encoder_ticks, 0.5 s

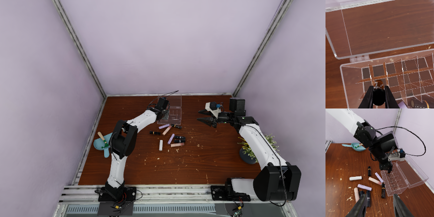R joints 3 76 64 -27 -65 -46, 324 -147 272, 32 91 -28, 95 -28 16, 40. L joints -30 122 93 -23 -11 -13, 490 54 78, 62 -14 -77, -23 -97 -1, 18. Camera -116 46 872, 64 1 -77, -1 -100 -2
2080,2911,2781,1743,1308,1527,40,1704,3437,3108,1782,1919,1898,18

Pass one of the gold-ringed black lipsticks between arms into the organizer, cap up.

2080,2911,2781,1743,1308,1527,40,1708,3442,3108,1782,1932,1901,32
